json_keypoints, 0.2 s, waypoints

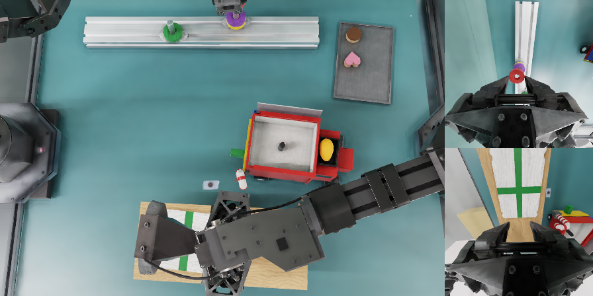R -175 6 133, 0 0 -100, 99 -11 0, 53. L 291 1 114, 2 -13 -99, -100 -2 -1, 40. Camera -167 -9 796, 23 4 -97, 1 -100 -4
{"right": {"points": [-175.8, 6.5, 253.4, -212.0, 10.0, 133.3, -138.9, 2.2, 133.5]}, "left": {"points": [288.8, 16.1, 233.2, 261.0, 0.0, 113.8, 320.8, 1.3, 114.7]}}

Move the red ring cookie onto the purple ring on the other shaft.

{"right": {"points": [-175.8, 6.5, 253.2, -211.7, 9.9, 133.0, -139.2, 2.1, 133.3]}, "left": {"points": [286.1, 13.4, 218.5, 263.7, 0.4, 99.2, 308.7, 1.1, 99.2]}}
